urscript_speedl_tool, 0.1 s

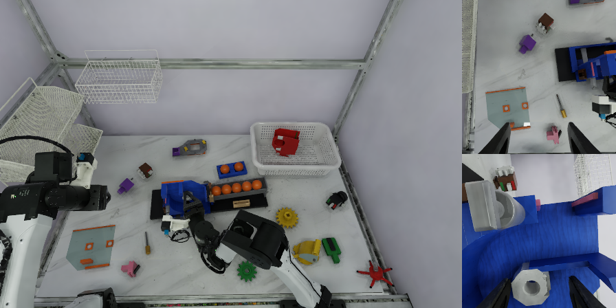R -147 794 463, -42 -5 90, 10 -100 0, 59. L -370 623 365, -1 86 51, 100 0 2, 57. Camera 891, 1 76 65, 100 -1 0

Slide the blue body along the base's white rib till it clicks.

speedl(in_tool([0.003, -0.003, 0.002, 0.03, 0.02, 0.02]), a=5) # right
rq_move(90) # right
speedl(in_tool([0.000, 0.000, 0.000, 0.00, 0.00, 0.00]), a=5) # left
rq_move(101) # left
